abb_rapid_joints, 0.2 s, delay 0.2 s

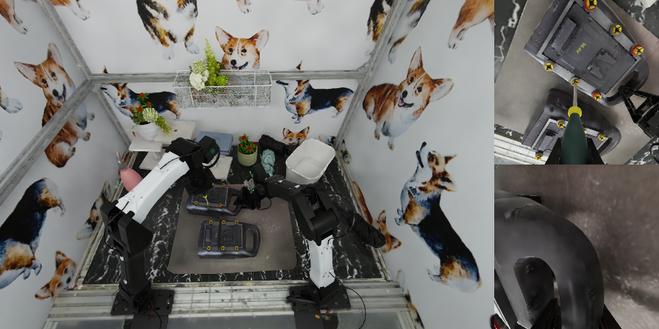R joints 25 115 74 -25 -35 39, 355 -25 39, 4 66 -75, -8 -74 -66, 32. L joints -34 113 120 -92 -2 -64, 317 99 206, 10 -1 -99, 50 -86 6, 19. Camera -127 -58 880, 65 -1 -76, -2 -100 -1
T_ROB_R: MoveAbsJ [25.3,115.2,74.2,-25.2,-35.4,39.1], vmax, fine, tool0;
T_ROB_R: g_MoveTo 31.9;
T_ROB_L: MoveAbsJ [-33.6,112.7,119.7,-92.1,-2.4,-64.1], vmax, fine, tool0;
T_ROB_L: g_MoveTo 19.2;

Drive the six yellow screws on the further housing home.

T_ROB_R: g_MoveTo 0.0;
T_ROB_L: MoveAbsJ [-34.2,116.4,118.8,-91.2,-4.1,-1.7], vmax, fine, tool0;
T_ROB_L: g_MoveTo 0.0;
